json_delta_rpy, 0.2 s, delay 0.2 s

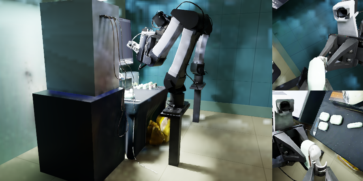R 218 28 257, 21 72 -66, 41 -68 -61, 18. L 216 82 235, 17 -98 9, -47 0 88, 20. Camera -209 1203 270, 40 -89 -21, -91 -41 0

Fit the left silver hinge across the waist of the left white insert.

{"right": {"position": {"x": 0.1, "y": 0.4, "z": -0.3}, "grip": 0.17}, "left": {"grip": 0.10}}
